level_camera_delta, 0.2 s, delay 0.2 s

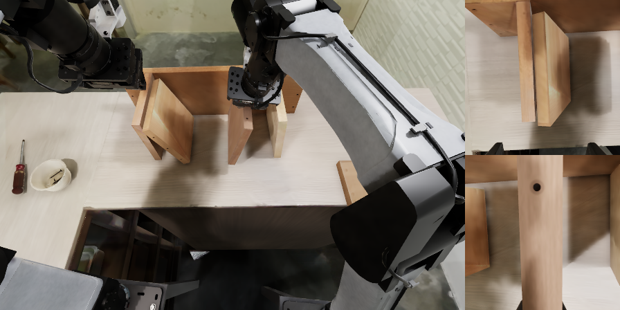R 26 381 340, -18 94 29, 98 19 0, 19. L -200 290 309, 1 92 39, 100 1 -3, 59. Camera 578, -1 88 48, 100 1 0

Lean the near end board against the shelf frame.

R521522526497496496481 L500500500500500500501
